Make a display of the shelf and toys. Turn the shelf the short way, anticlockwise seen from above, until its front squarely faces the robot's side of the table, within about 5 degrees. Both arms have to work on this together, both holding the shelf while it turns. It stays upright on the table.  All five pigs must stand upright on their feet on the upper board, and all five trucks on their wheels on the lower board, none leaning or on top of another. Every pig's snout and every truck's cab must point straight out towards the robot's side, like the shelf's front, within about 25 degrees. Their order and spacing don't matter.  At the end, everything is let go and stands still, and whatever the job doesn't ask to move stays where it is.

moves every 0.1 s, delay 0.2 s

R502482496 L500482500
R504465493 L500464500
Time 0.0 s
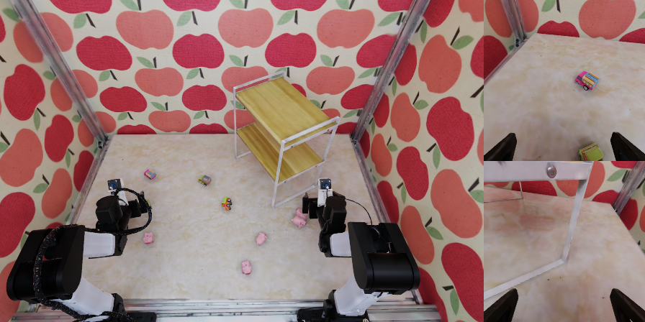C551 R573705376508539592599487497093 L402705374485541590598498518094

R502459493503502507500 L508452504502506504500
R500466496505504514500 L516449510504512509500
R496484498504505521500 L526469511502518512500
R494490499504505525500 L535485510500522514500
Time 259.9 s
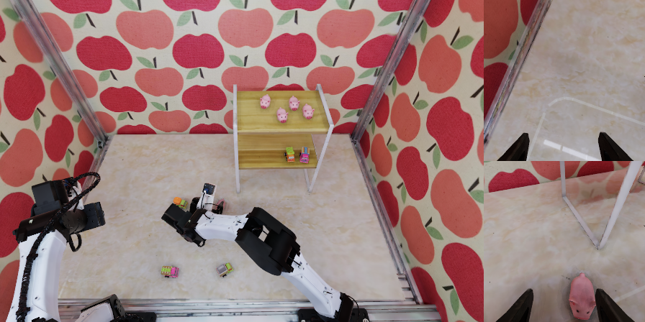C551 R478711372527546585594505467063 L389682340482583552594499534069

R507506496499500495500
R505504498499500497500
R502501499
R502501499
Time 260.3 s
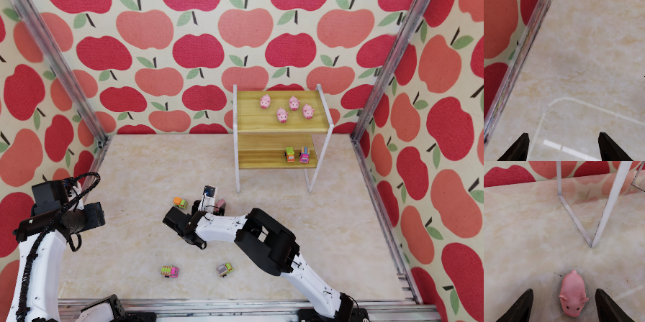C551 R480712371529545584594500467063 L389682340482583552594499534069

R502501499
R502501499
R502501499
R506509499500504499495
R509516498500508499495
R510521500500509499491
R509519504500507499492
R508513506501505500495
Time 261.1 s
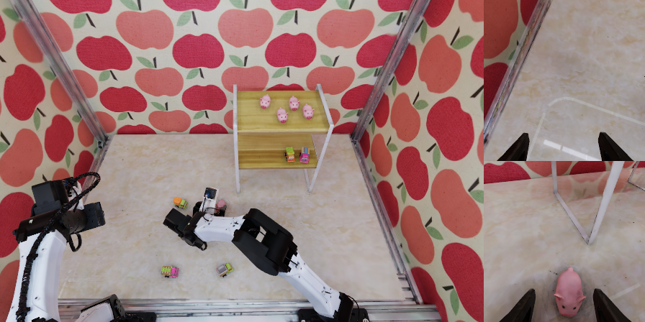C551 R481717370534545582593499463056 L389682340482583552594499534069

R506509509501503501500
R504503509
R503502508
R503502507500501501495
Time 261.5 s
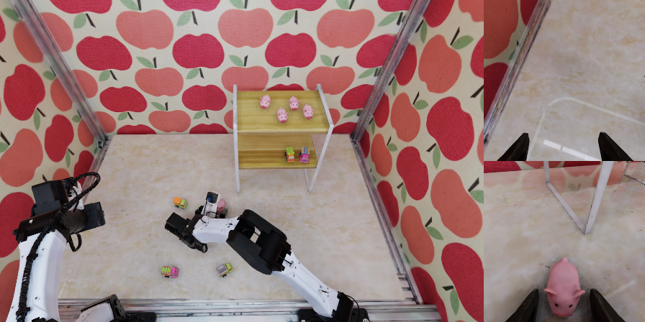C551 R482721370536544582592498460052 L389682340482583552594499534069

R502502505500501501495
R502502505500501500491
R502502505499501500491
R502502505499501500491
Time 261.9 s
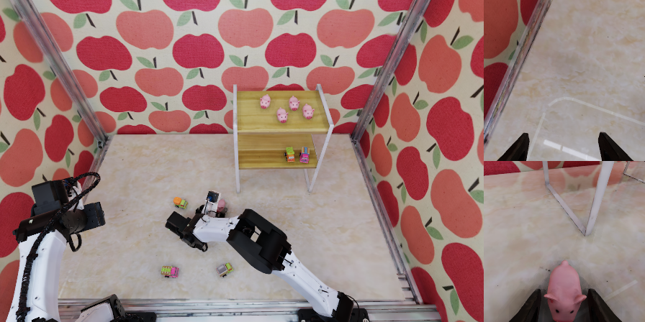C551 R483721371537544582592499460045 L389682340482583552594499534069

R502502504499501500491
R502502504499501500491
R502502504499501500491
R502502504499501500491
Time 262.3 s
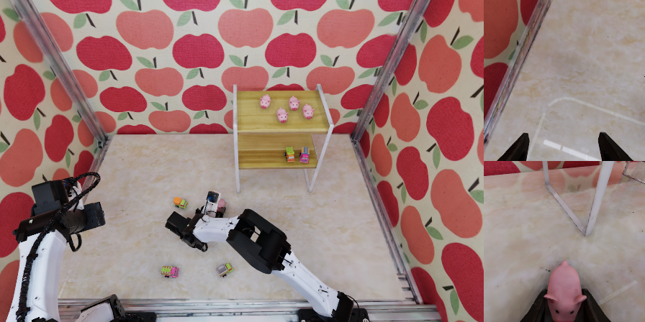C551 R483721371537544582591499460031 L389682340482583552594499534069

R502502504499501500491
R502502504499501500491
R502502503499501500491
R502502502499500500495
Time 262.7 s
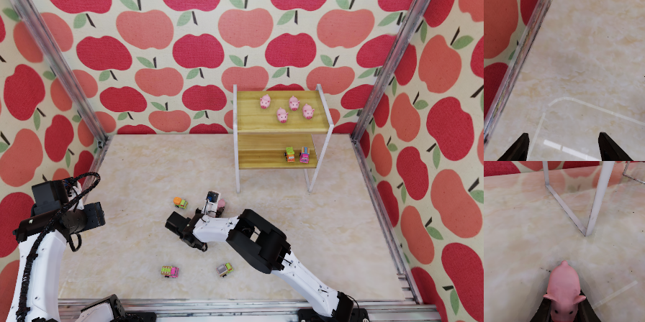C551 R482721371537544582591499459023 L389682340482583552594499534069

R502502501498500500495
R501502500498500500495
R500502500498500500506
R500487499498498500500
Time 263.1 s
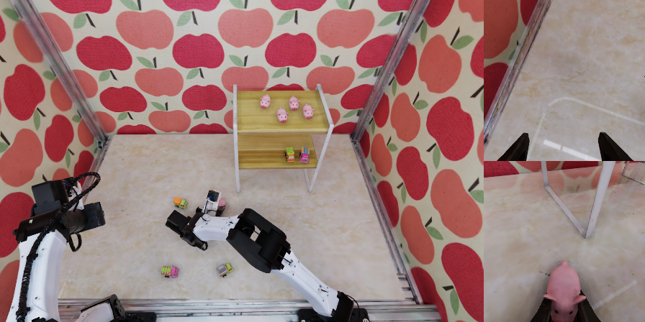C551 R483721372538543582591499459022 L389682340482583552594499534069

R500472500
R504450499499495501500
R508429500499492502500
R513413500500490503500
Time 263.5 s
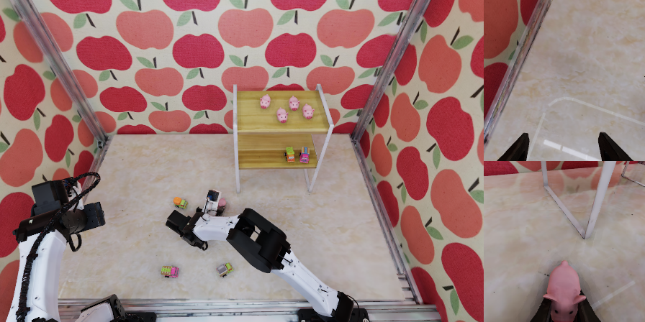C551 R483721372538544582591497459022 L389682340482583552594499534069

R514410502501489505500
R517418501500489504500
R519427500499488502500
R519430499498487501500
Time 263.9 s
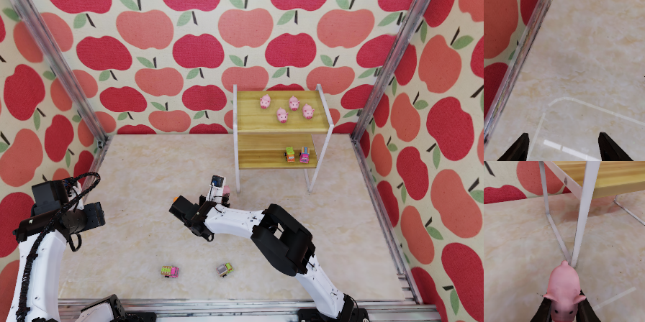C551 R489697372532543584594498465022 L389682340482583552594499534069

R520429498499486501500
R520427498499486501500
R520427497499486501500
R520428497499485501500
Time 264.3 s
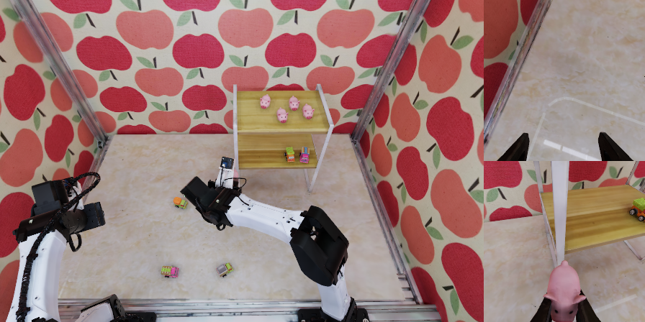C551 R498672373524544587597499474022 L389682340482583552594499534069

R519427496499485501500
R518422496499485502500
R518419495500484502500
R520420497500484502500
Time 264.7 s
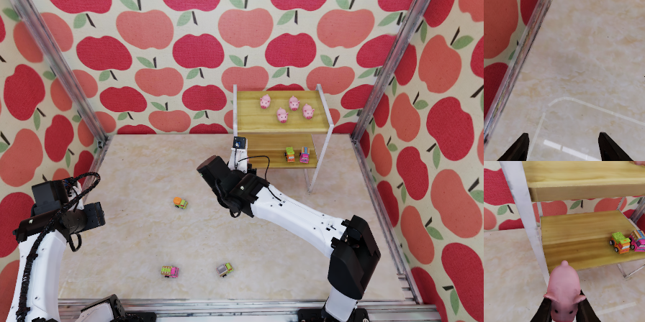C551 R505655374517545588598497482022 L389682340482583552594499534069

R521424498500484501500
R516441510500484501500
R509457519499485500500
R502474525499485500500
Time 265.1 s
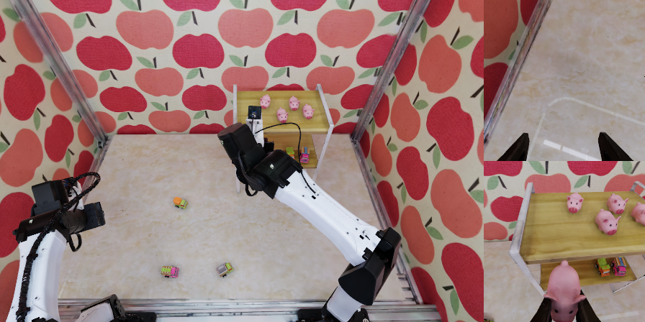C551 R514629377508544589600500491022 L389682340482583552594499534069

R492490529499486500500
R487500527499486500500
R485499523501487501500
R485492520503489503500
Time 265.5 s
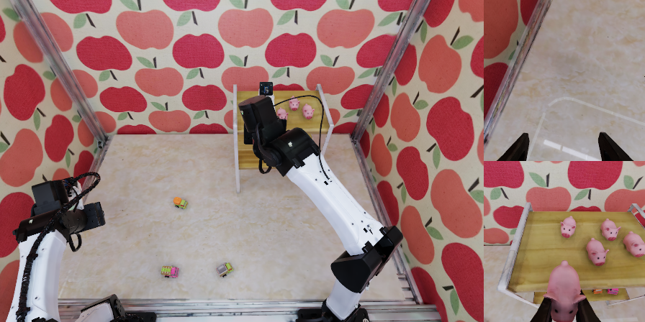C551 R518626385504547588600497497022 L389682340482583552594499534069

R487483512506490505500
R488478511508492506500
R489477511508493507500
R489478512508494507500
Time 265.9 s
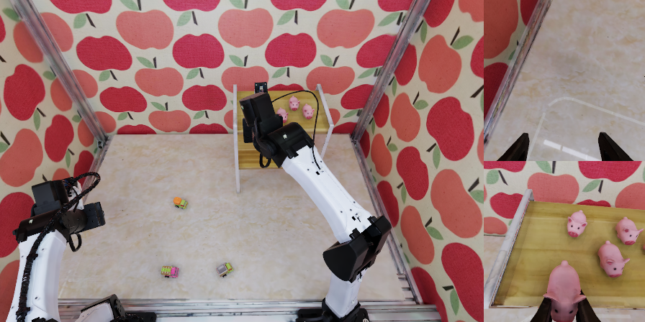C551 R517632391501552586600494503022 L389682340482583552594499534069

R488480513508495506500
R488480512508495506500
R489478512508495506500
R490477512509495507500
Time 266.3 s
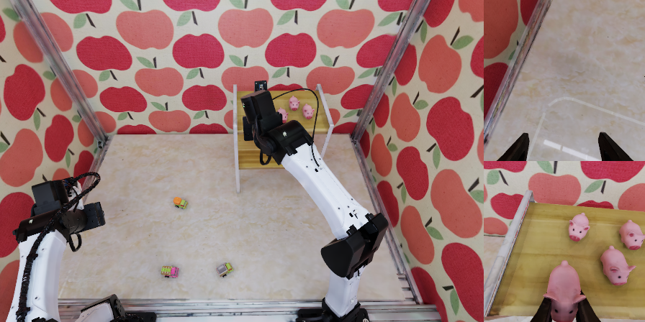C551 R517633394500552585600494503022 L389682340482583552594499534069

R491476509509495507500
R490476506508495506500
R489476504508495506500
R490477504508495506500
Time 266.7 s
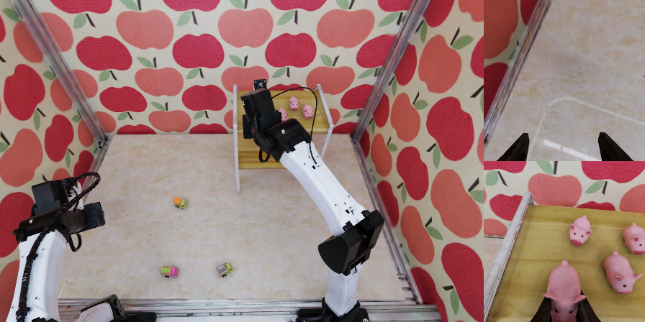C551 R516633396500552586600495503022 L389682340482583552594499534069

R491478503508495505500
R491478502508495505500
R491478502508495506500
R491478502508495506500
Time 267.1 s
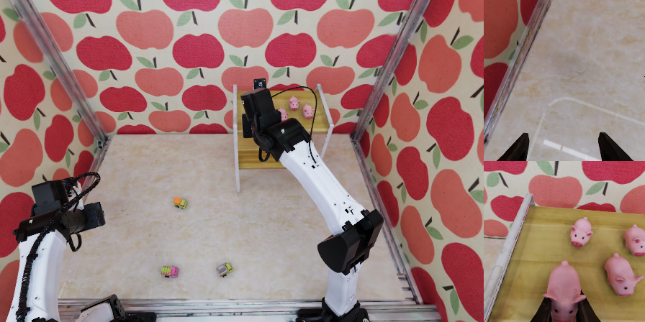C551 R516633396500552586600495504022 L389682340482583552594499534069

R491478502507495506500
R491479502507496505500
R491479502507496505500
R492479502507496505500
R492478502507496505500
R492478502507496505500
R500500500500500500500
R500500500
hold
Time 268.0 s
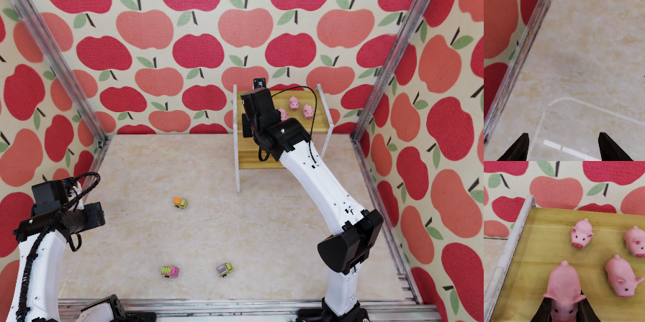C551 R516633396499551586600495504022 L389682340482583552594499534069

R498493501503499502500
R498487501504499503500
R497485501505499504500
R497485501505499504500
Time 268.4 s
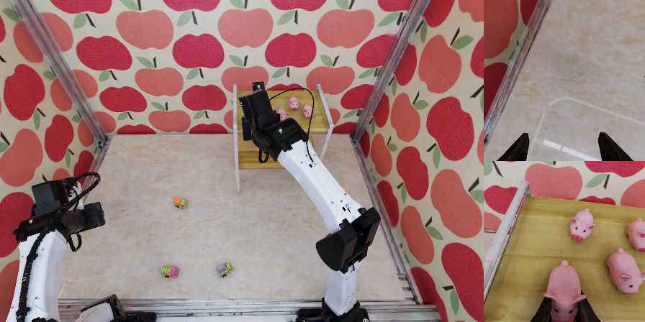C551 R517636396502555584600492503022 L389682340482583552594499534069

R497484501505498504500
R496484501505498504500
R494479502507497506500
R490469503511495508500
R488463504513494510500
R488464503512494510500
R490466502511495509500
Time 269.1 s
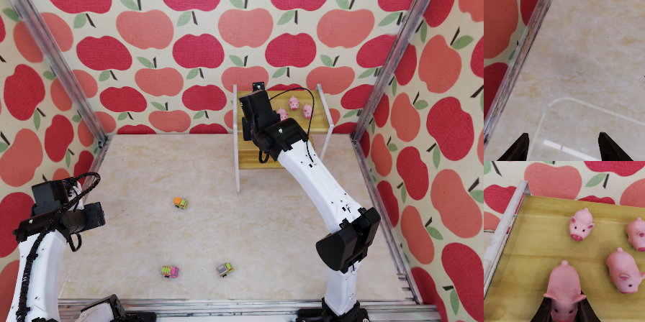C551 R516636397501554584600492503022 L389682340482583552594499534069

R492469500510495508500
R492469500510495507500
R492469500510495507500
R493470500509496507500
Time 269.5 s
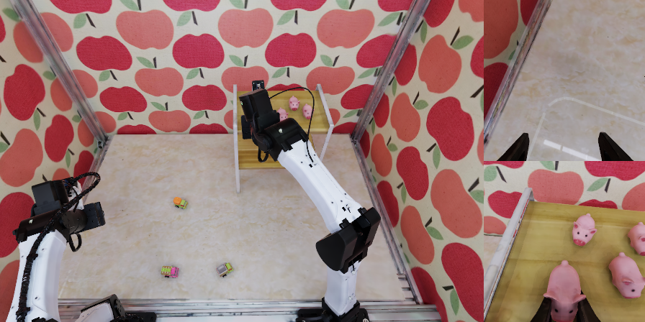C551 R516635397500553585600494504022 L389682340482583552594499534069

R493470500509496507500
R493470499509496507500
R493470499509496507500
R493470499509496507500
R493470499509496507500
R493470499509496507500
R494471499509496506500
R496473499508497505500
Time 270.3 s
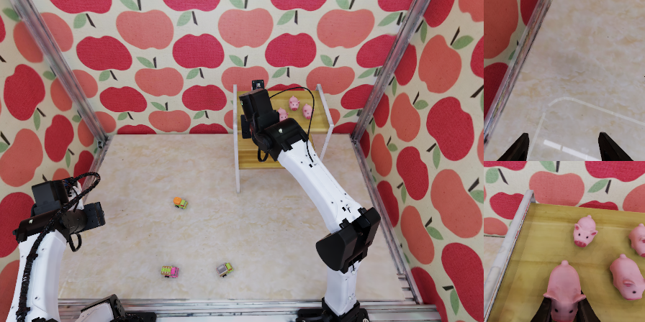C551 R515634397499552585600495505022 L389682340482583552594499534069

R498478498506498504500
R498485499504498503500
R498491499503499502500
R499492499503499501500
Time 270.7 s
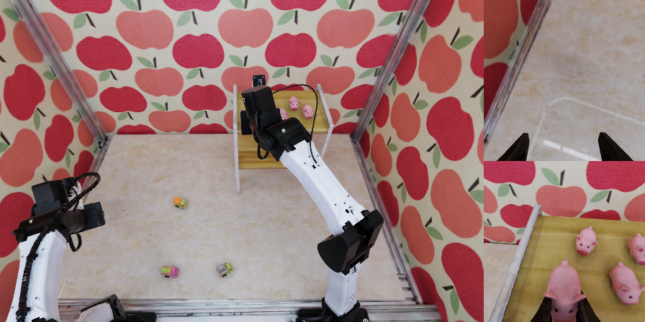C551 R514630397495548588600499507022 L389682340482583552594499534069

R500492499503499501500
R500492499
R500494498
R500495498
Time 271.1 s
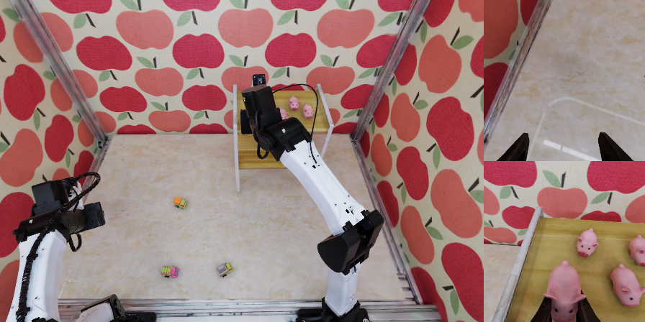C551 R514629398494547588600499507022 L389682340482583552594499534069

R500495498
R500496499
R500497499
R500497499
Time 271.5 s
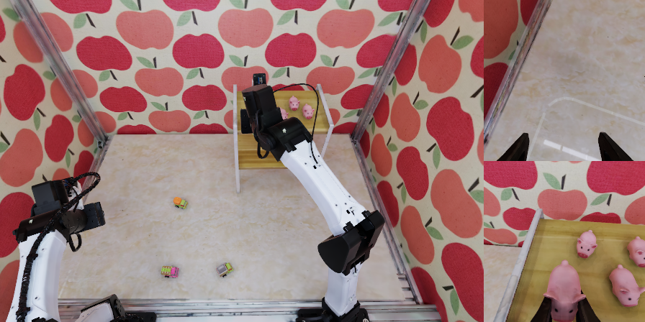C551 R514628397494546588600499507022 L389682340482583552594499534069

R500497499
R500497499
R500497499
R500497499
R500497499
R500497499
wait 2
R500504500
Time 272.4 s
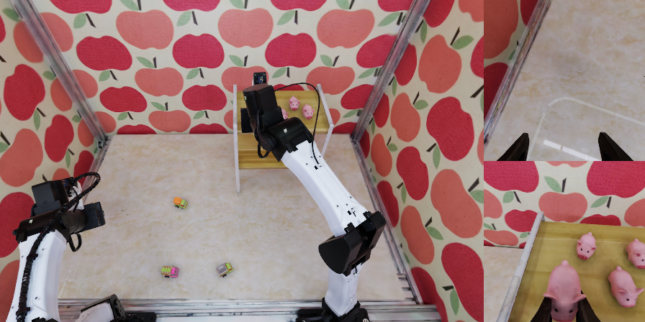C551 R514627397493545589600500507022 L389682340482583552594499534069

R499505500
R500504500
R500503500
R500503500
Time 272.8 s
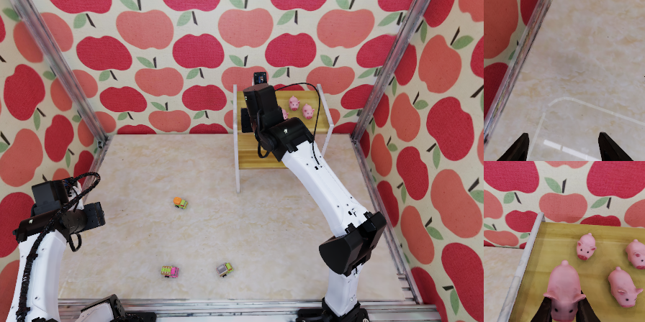C551 R514627397493545589600500508022 L389682340482583552594499534069

R500503500
R499510506
R498518512
R497523517
R497525520
R495524520
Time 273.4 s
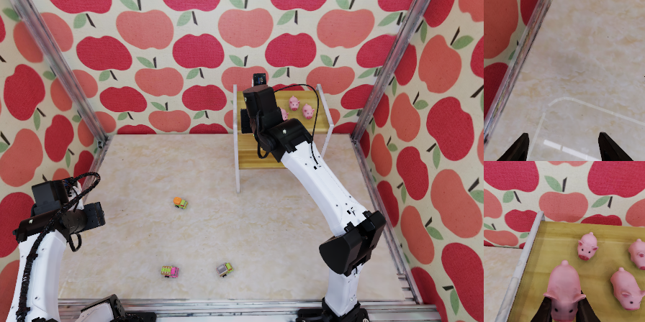C551 R514630399493545589600500508022 L389682340482583552594499534069

R494528520
R493531519
R493532518497500499500
R494526514497500499500
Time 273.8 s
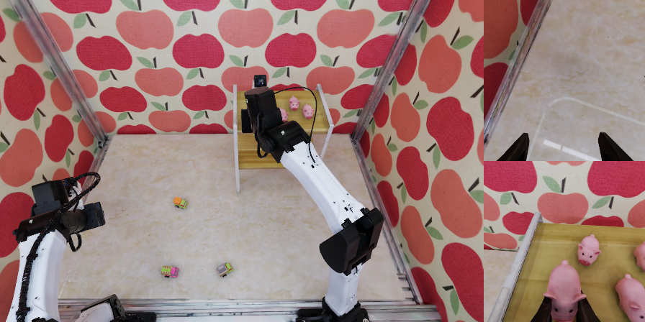C551 R514631402493543590600501507022 L389682340482583552594499534069

R495522511497500499500
R496519509497500498531
R497518508497500498531
R497519507497500498519
